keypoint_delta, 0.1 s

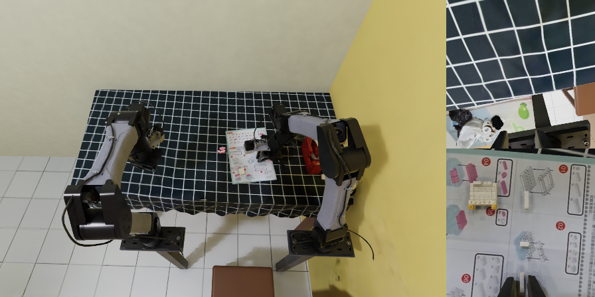R 137 858 481, -45 89 -9, -19 1 98, 13. L -251 742 382, 0 100 -1, 96 0 -28, 25. Camera 879, -1 85 52, 100 1 0

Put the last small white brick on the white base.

R500503500501500495499500504 L500500500505500499496500501
